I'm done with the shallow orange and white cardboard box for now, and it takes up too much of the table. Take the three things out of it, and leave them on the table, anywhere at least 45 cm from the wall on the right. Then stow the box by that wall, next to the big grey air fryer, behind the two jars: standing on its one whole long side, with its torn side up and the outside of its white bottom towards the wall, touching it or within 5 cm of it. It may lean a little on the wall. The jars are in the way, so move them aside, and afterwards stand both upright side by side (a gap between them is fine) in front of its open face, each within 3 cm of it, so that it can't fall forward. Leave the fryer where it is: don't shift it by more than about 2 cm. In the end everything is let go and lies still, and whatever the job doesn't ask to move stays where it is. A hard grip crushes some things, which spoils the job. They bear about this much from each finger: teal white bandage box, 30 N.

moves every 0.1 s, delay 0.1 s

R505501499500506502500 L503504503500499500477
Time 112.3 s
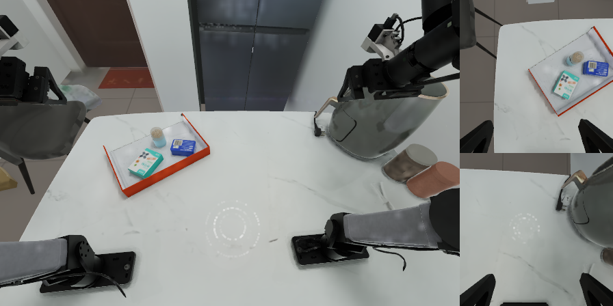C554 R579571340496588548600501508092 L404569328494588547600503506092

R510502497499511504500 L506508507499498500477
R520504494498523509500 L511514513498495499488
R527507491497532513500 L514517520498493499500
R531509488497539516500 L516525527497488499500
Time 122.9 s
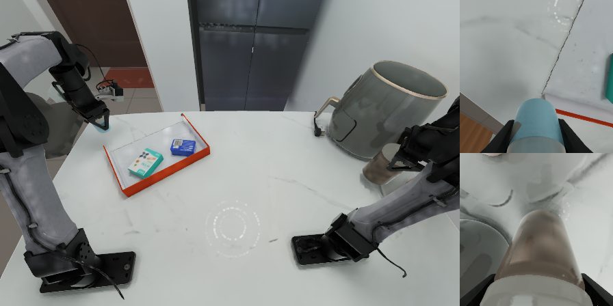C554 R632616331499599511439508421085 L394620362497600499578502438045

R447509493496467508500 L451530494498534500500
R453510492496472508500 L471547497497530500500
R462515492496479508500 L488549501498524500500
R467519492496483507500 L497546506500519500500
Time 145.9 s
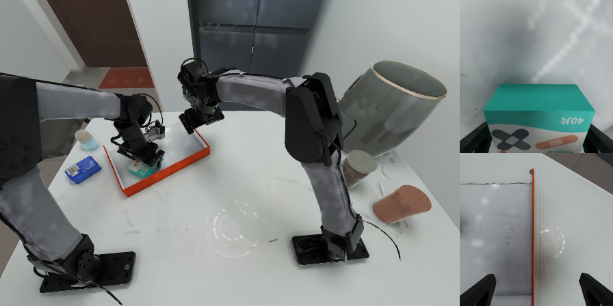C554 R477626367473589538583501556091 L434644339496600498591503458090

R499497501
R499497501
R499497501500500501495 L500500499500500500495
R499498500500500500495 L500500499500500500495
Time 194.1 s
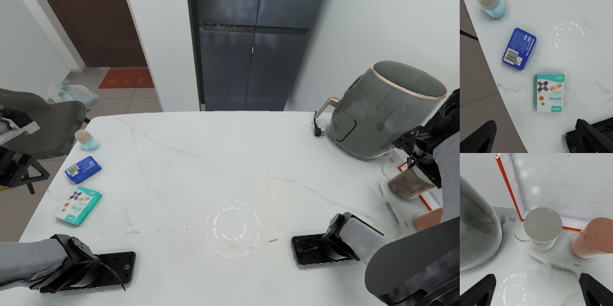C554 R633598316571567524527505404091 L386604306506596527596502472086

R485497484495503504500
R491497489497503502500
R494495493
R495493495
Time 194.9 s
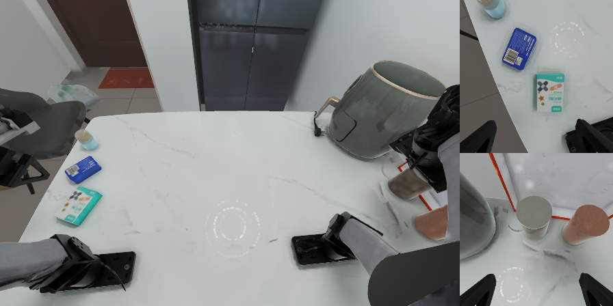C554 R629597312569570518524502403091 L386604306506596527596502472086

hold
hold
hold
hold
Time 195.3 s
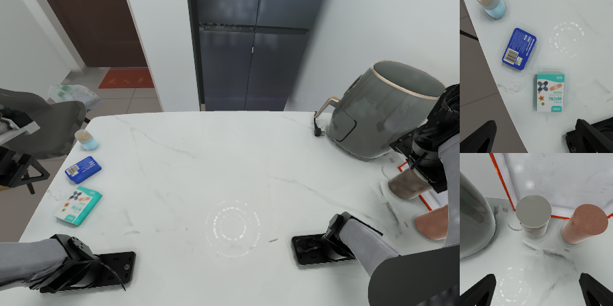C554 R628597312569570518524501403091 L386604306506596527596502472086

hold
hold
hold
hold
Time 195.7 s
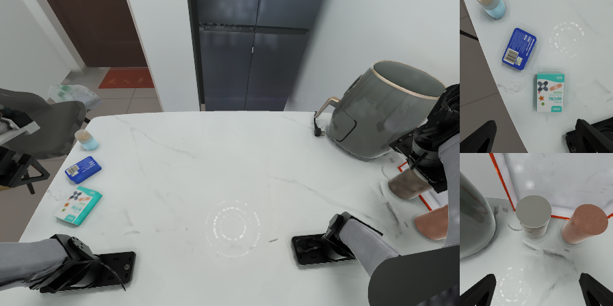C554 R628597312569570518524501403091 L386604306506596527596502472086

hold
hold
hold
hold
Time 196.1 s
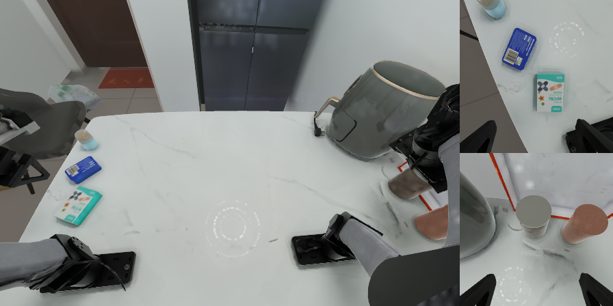C554 R628597312569570518524501403091 L386604306506596527596502472086

hold
hold
hold
hold
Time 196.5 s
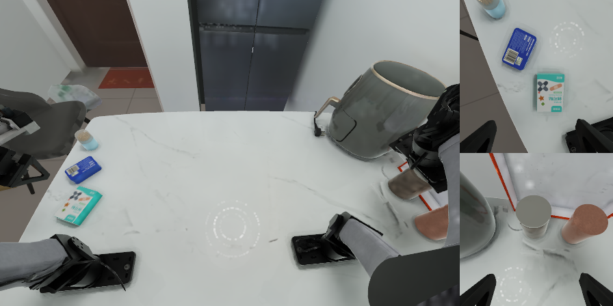C554 R628597312569570518524501403091 L386604306506596527596502472086

done
